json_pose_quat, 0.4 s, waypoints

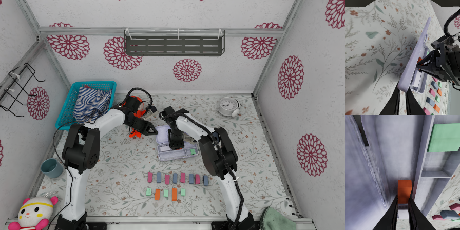R 370 -63 20, -2 11 -99, -99 -14 1, 20. L 431 32 63, 1 -72 -69, -64 -53 55, 11. Camera -111 -50 875, 63 -1 -78, -1 -100 0
{"right": {"position": [0.370, -0.063, 0.020], "rotation": [0.033, -0.754, 0.655, 0.043], "gripper": 0.020}, "left": {"position": [0.431, 0.032, 0.063], "rotation": [0.367, 0.865, -0.313, 0.136], "gripper": 0.011}}

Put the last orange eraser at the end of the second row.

{"right": {"position": [0.342, -0.071, 0.081], "rotation": [0.033, -0.807, 0.588, 0.043], "gripper": 0.007}, "left": {"rotation": [0.368, 0.865, -0.313, 0.136], "gripper": 0.006}}
